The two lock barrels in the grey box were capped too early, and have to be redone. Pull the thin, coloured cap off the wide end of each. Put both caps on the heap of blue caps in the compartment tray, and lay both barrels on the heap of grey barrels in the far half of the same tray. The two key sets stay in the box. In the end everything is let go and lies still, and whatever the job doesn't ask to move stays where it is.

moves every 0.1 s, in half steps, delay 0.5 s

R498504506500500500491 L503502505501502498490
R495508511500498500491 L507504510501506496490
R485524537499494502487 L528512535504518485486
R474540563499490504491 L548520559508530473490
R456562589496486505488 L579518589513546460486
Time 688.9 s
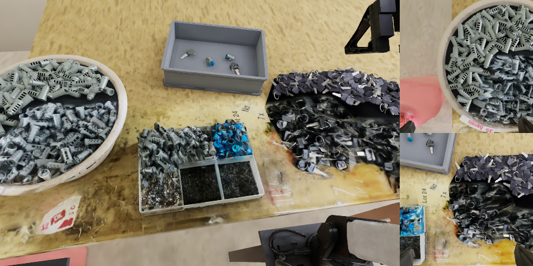C560 R575556322495589546599500510092 L399558301495590543599499513092

R441576604496482507491 L607514605516558451490
R426570612497482510487 L634514607516566444486
R417562616499482510491 L650510603515568440490
R407560615501482513487 L665504591514570437486
R401554615502482513491 L674500583512568435490
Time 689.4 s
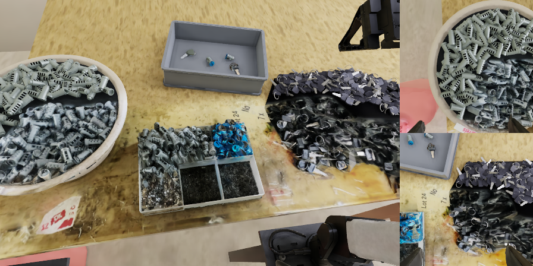C560 R573560329494588546599500514073 L402561307505589545599491507071

R392552611502482513487 L684500569508568434490
R384552608502482513491 L689498558505566433494
R374554606502482513489 L675494542504558437500
R371556603502482513493 L658494530502550442500
R372554591502484513500 L611486519504536455500
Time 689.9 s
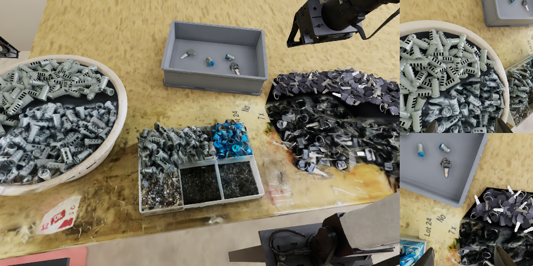C560 R559579353485590541596503528052 L427571327551579533586457471048

R377550581502486513500 L575486515507524467500
R403540562502490513500 L538490507507514477500
R427532546503494511500 L518496503502508484500
R456532523500498508500 L513494504503506488500
R471532513498500506500 L512494503505504491500
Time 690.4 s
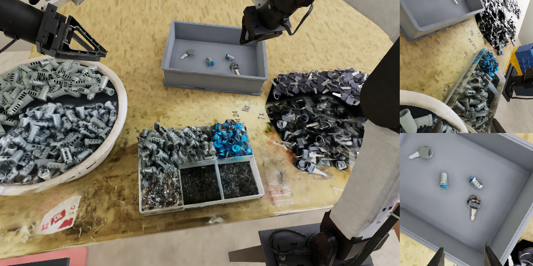C560 R536596374476590536591507541035 L460579337582556504550430449041

R479520507498500506500 L510490503505504491500
R482514505498500506500 L510490503504504493500
R484510504500500506500 L510490503504504493500
R484508504500500506500 L510492503504504493500
R485508500498500506500 L510490503504504493500
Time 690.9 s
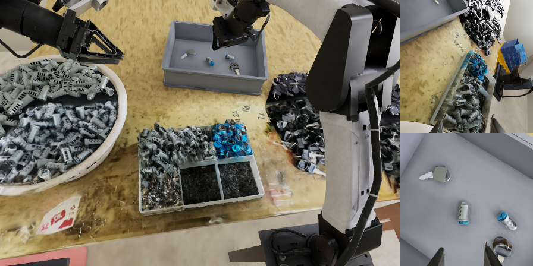C560 R522608383472590532588510547035 L466581338587549498541425448041

R486506498496500505500 L510490503504504493500
R486506498496500505500 L510490503504504493500
R486506498 L510492503504504493500
R486506498 L510492503504504493500
R486506498 L508490502504504493500
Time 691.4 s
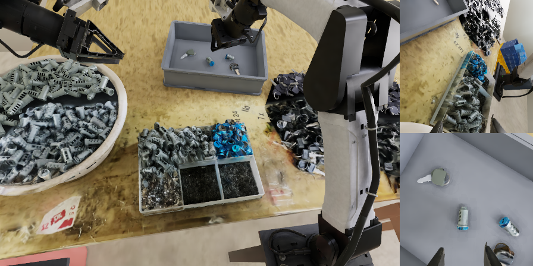C560 R521610384472590533588510547035 L466581338587549498541425448041

R486506498 L508490502505502495500
R486506498 L508490502505502495500
R488506499 L508490502504502495500
R491500502 L506490500504502495500
R495496503 L506490500504502495500
R497494503 L506490500504502495500
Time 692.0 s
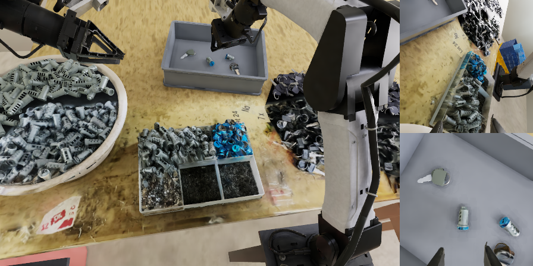C560 R521610384472590533588511547035 L466581338588548497540425448041

R497492503 L506490500504502495500
R497492503 L506492500
R497492503 L506492500
R497492503 L504494499
R497492503 L504496499
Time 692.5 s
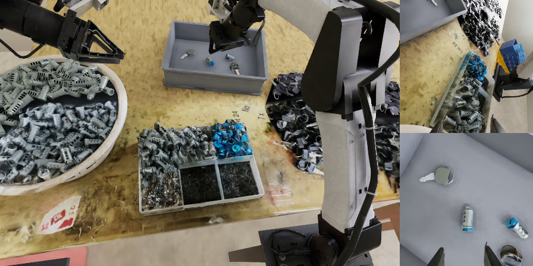C560 R520611383470590531588513546035 L466581338588548497539425447041

R497492503 L502496501
R497492503 L502496499
R496492505 L502496499
R499492504
R498492506
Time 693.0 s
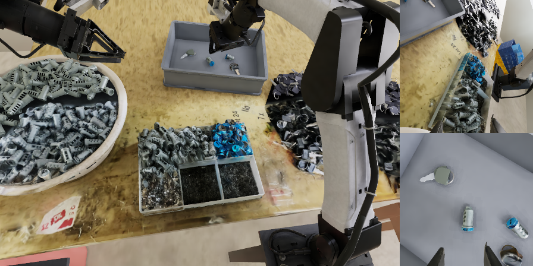C560 R520611383470590531588513546035 L467580338589546497538424447041

R498492506
R498492506
R498496506
R498498506
R496512505
R496526507502502499500
R495550503
R499574496495504495500
R502582492494504492500
R506578493494504492500
R508558494496504493500
R510542494498504493500
R510528494498504493500
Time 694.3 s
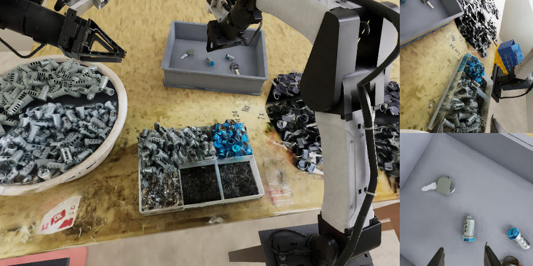C560 R518614386469588534587513547035 L467580338589546497537425446041

R510522494498504493500
R510520494498504493500
R510518494497502495500
R510518494497502495500
R510518494
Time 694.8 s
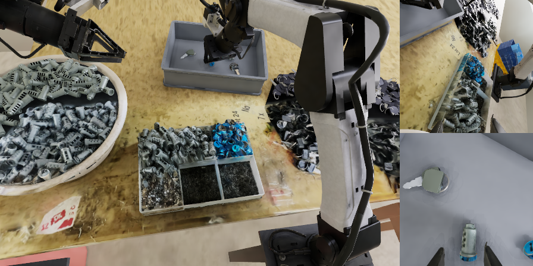C560 R517623385470589533588512546035 L467580338589546497537424446041

R510518494
R510518494
R510518494
R509518496
R509512498
R504506499
R504502501
hold
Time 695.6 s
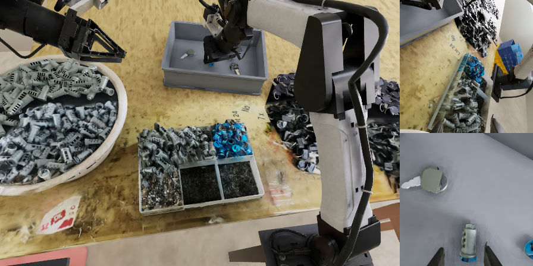C560 R517624385471590533589512545035 L467580338589546497537424446041

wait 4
R502500501501500498466
R502500501500500500466
R502500501500500500485
R502500501500500500485
R498438508512500503485
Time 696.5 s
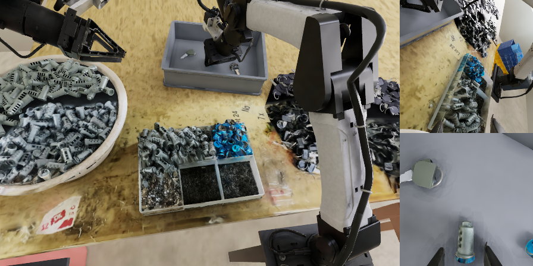C560 R518625385473591533589511544035 L467580338589546497537425446041

R495378517521500508490
R494362498521498506490
R491346481521494506490
R470336452532482505490
R451352417536472504490
R434376388545460502490
R430388368549452502490
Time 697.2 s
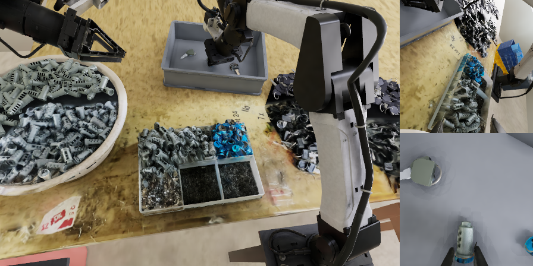C560 R519624384473591532589510544016 L467580338589546497537425446041

R441396358551450502490 L512500495500504500500
R449398357553450503490 L521500491500506500500
R461400360553450505490 L543480473506512500500
R467404360552450507490 L560458459513516499500
R475416376548454507490 L568462453511520499500
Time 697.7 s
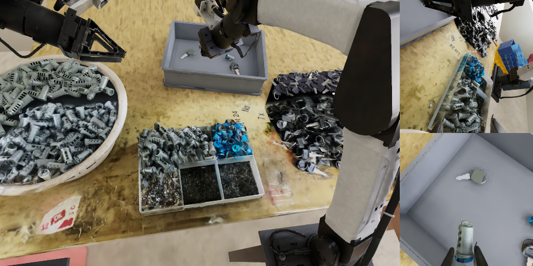C560 R510604370465582545581503558016 L467580338589546497537425446041

R478426388543456508490 L568476453506520500500
R478450417529466506490 L552510471497514503500
R476466437519472505490 L538528484493510504500
R477488462510480503490 L519538499488504505500
R480502474504486501490 L508548509486500506500
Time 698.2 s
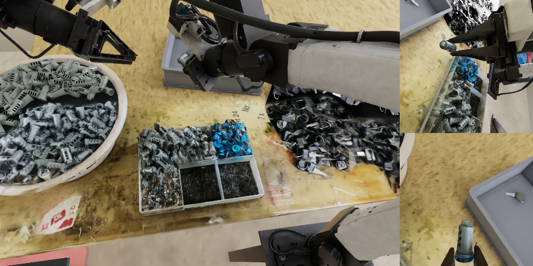C560 R499589341445564554558483579016 L475576333589546492532427440041

R486496484504490501490 L502548513486498504500
R491492487504492501490 L502544513488498505500
R494492490503494503490 L501540511488498505500
R494490492503494503490 L502538509486498504500
R494490492501494502490 L502538509486498504500
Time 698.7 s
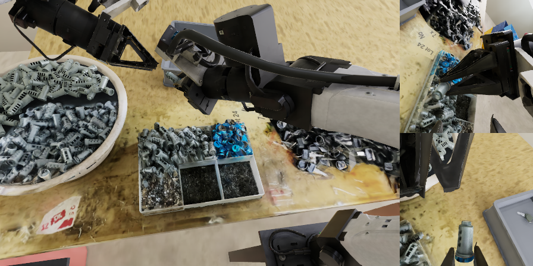C560 R495586328435556551544473586016 L485574327588545484526428436041

R494488492501494502490 L502538509486498504500
R494488492501494502490 L502538509488498505500
R494486492501494502490 L502538509488498505500
R494486492503494503490 L500532506488498505500
R496486493 L500524506491498504500
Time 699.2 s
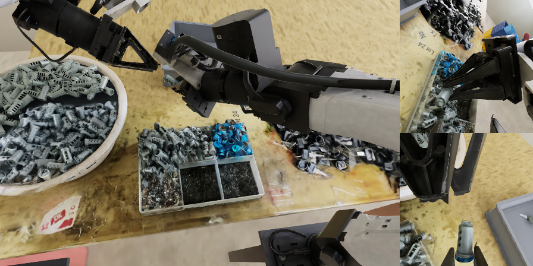C560 R494587327434556551543472586016 L485575327588545484526428436041

R495486495 L500524506493500504500
R495488495 L500524506493500504500
R495488495 L500522506493500504500
R496488493 L500518506
R496488493 L500514506
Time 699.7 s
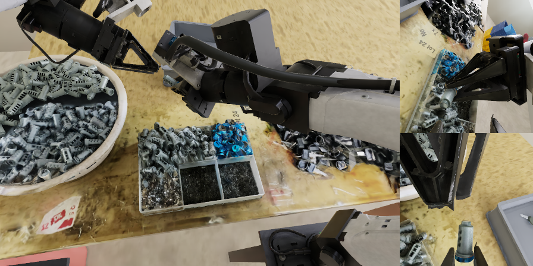C560 R494587327434556550542472586016 L485577327587546483526427437041

R496488493 L500514506
R497488495 L500514506
R495488495 L500514506
R497488495 L500514506
R497488495 L500510506
R497488495 L499504504
R497488495
R499488496
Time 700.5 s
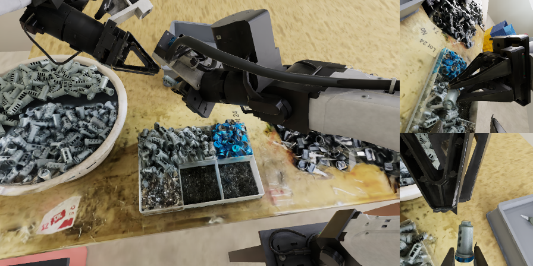C560 R494587327434556550542472587016 L485579328587546483527426439041

R499488498
R499488498
R501488498
R499486498
R499486498 L500498500
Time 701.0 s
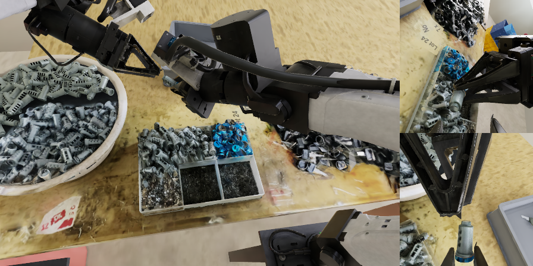C560 R494587327433556549541472587016 L485580328587546482527425440041

R492478498505498505490 L502498499
R486470498508498509490 L502498499
R480464498511496512490 L505498495
R480462496511496512490 L506496493500502500500
R486470498508498509490 L506496493
R490476497507498506490 L503496497
R496480499505500505490 L502496499
R498484499 L502496499
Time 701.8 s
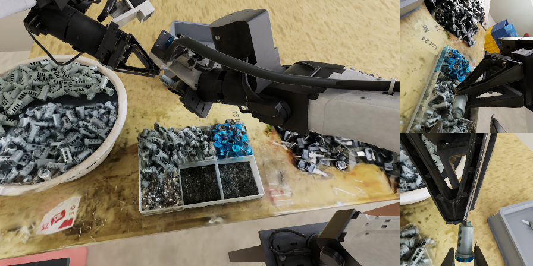C560 R492585326431553550540471587016 L485580328587547482528425440041

R500486500
R502488501
R502488501
R502488501
R502488501
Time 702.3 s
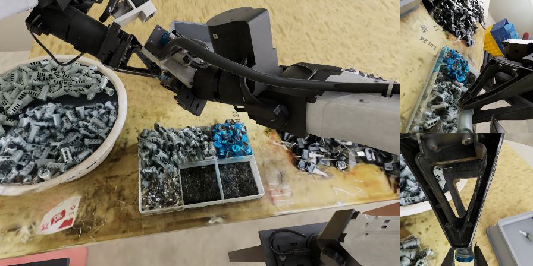C560 R489582326428548550540469586016 L486580328586547481527425439041

R502488501
R502488501
R502488501
R502490501
R502490501
R502494501
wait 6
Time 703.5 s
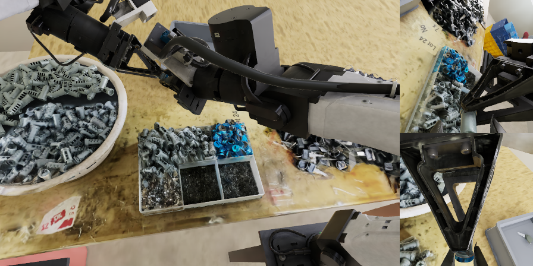C560 R489581326428547551540469586016 L486580328586547481527425439041

hold
L498498499501500498460
L498498499501500498460
L498500499500500500485
L498502501502500501489
L498502501502500501489
L498502501502500501489
hold
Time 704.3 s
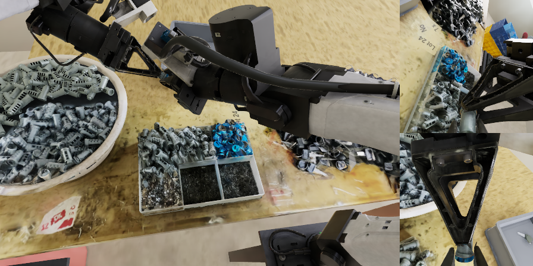C560 R489581326428547551541469586016 L486580327587546481527425440013

hold
R507490498502500501490 L492490506504500499490
R512480495505500504490 L491480510507500498490
R521488493 L482476513509500498490
R527506491 L475480516506500500490
R536526490493504494490 L462490523506496500490
R550546493485510485490 L452496536506492500490
R564540495471522477490 L447504541502488501490
R578528495462534473490 L451504542502488501490
R590528497449548467490 L461524535496492501490
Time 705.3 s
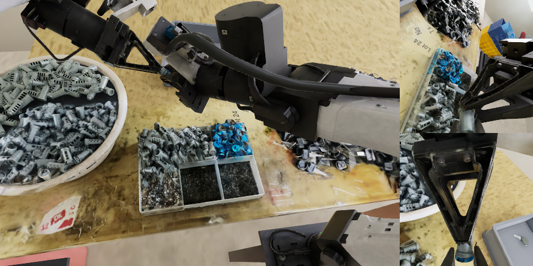C560 R490577325426542552541468585016 L487575326587545480525425439012

R596526500446558464490 L469542529491494502490
R602540494440564462490 L483546522492496500490
R601552489438566462490 L489540518494498500490
R584556491445558468490 L490532512494498498490
R566552494453552474490 L490530512
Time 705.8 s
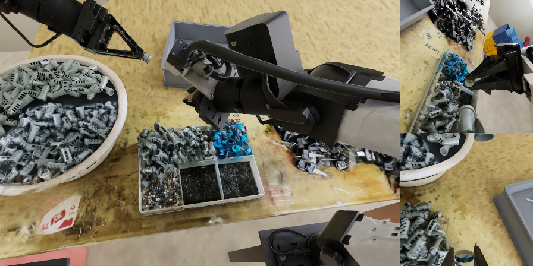C560 R504588318444569545546481587016 L478571331588546487529427438012

R542560497466536482490 L490530512494498498490
R528570497477524485490 L491530510494498498490
R516562501486514490490 L491530510494498498490
R513558499488508490490 L491528510494498500490
R512544501490506493490 L491524510494498498490
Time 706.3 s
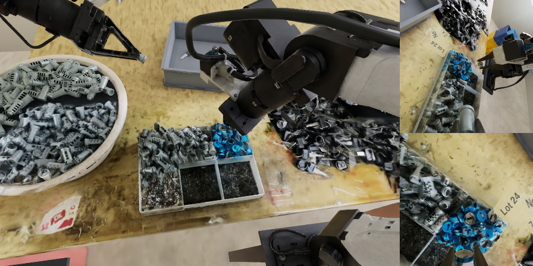C560 R523597312479595524571498571016 L477574333587547487530427439012

R513534499491504493490 L491524510
R513528498493502494490 L491524510494498498490
R511526497493502494490 L491524510494498498490
R512524495493502494490 L491524510
R511522497493502494490 L491524510494498498490
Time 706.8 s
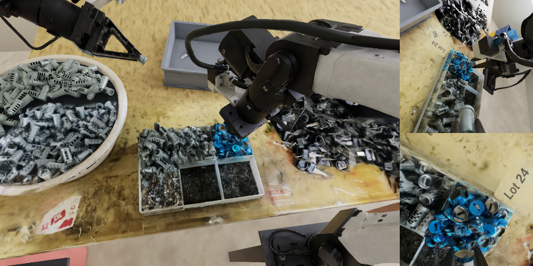C560 R526605312486598516579501562016 L477575333587547487530427439012

R511522497493502494490 L491524510494498498490
R511522497493502494490 L491524510494498498490
R511522497493502494490 L491524510494498498490
R511522497493502494490 L491524510494498498490
R509518496493500494490 L493522509
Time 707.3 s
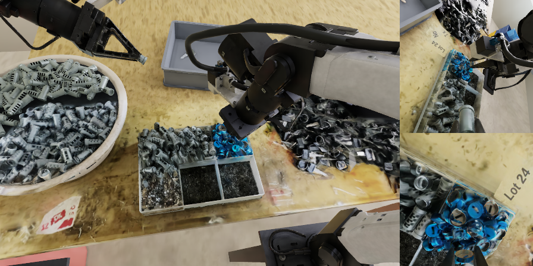C560 R527606312486598516579501561016 L477575333587547487530427439012

R507512498495500495490 L496516505
R504506499 L499506502
R504502499
hold
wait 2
R504502499
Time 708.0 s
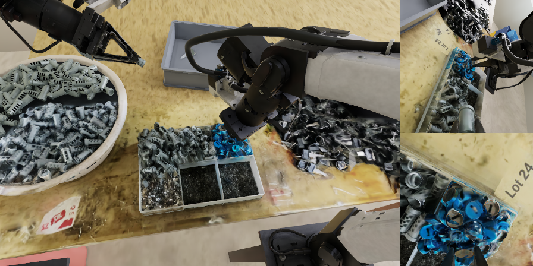C560 R527609312488598514580501560016 L475578334587547487531425441012

hold
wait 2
R500500500500500500514
R500498500500500500509
R500498500500500500506
hold
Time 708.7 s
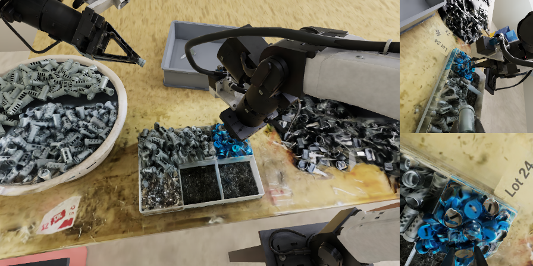C560 R528609312489599513580501560016 L476578334588546487530425441012

hold
hold
hold
R493478509507500504500 L504482493510498503490
R489458516512500510500 L509466484518498503490
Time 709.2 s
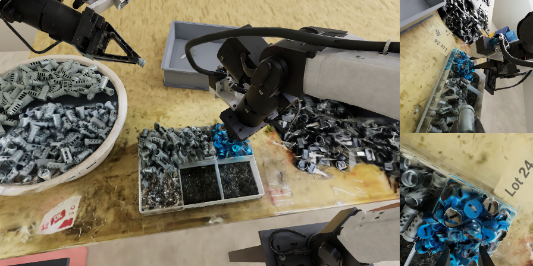C560 R528609312490599513580500560024 L476578334588546487530425441012

R489438516512498510500 L533480464529490515490
R489420516512498510500 L558488450545484525490
R486418535514492508500 L589516421549472539490
R482426555514488508500 L602548413551462546490
R479448596519476507505 L591576416551450548490
R475476624519468505505 L572588431556440545490
R479494646522460504500 L539598457547442540490
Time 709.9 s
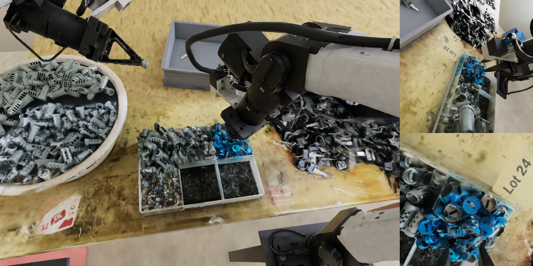C560 R528607312490599513580500560024 L478581335587548496533436431012

R478498656526454505500 L514600479540446534490
R487496663527450506500 L488574505528454525490
R493496662526448505500 L479558517516464515490
R503496663526446503505 L479536517510474509490
R509496667528446504505 L486520513507482506490
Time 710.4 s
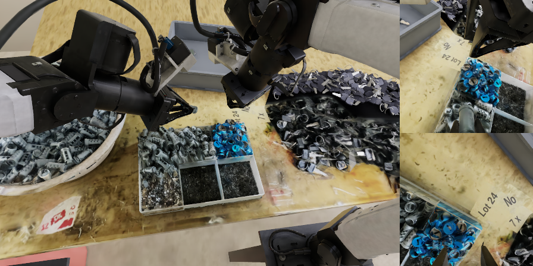C560 R527598328487597521576496565029 L503594314575560529549480415012

R514498656528448504500 L494502507505488504490
R520502643526452503500 L497498503504490501490
R512508603520460504500 L498496501502490501490
R504516572515468504500 L498498501502492501490
R491526533507476504500 L498498501502492501490
